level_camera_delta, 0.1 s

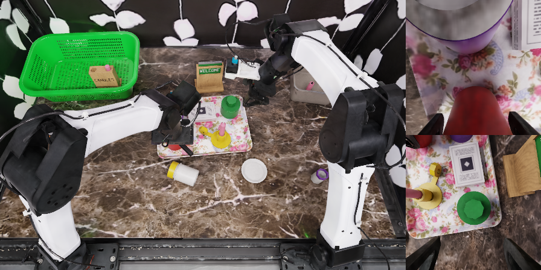R 137 601 448, -42 91 4, 9 0 100, 75. L -80 685 335, 0 98 20, 100 0 1, 73. Camera 719, 1 89 45, 100 -1 0

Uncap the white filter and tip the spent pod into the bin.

R500500500500500500499 L499465491499500501501
